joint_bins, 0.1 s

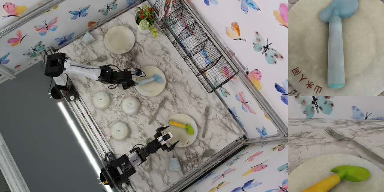R joints -2 93 16 63 0 -2, 382 -308 113, 97 -1 -24, -1 -100 2, 93. L joints -37 98 64 -18 -14 -17, 378 76 112, 62 -16 -77, -26 -97 0, 44. Camera 197 -303 1445, 13 20 -97, 84 -54 0

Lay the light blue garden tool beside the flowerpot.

128 128 128 128 128 128 255 129 134 127 135 129 129 121
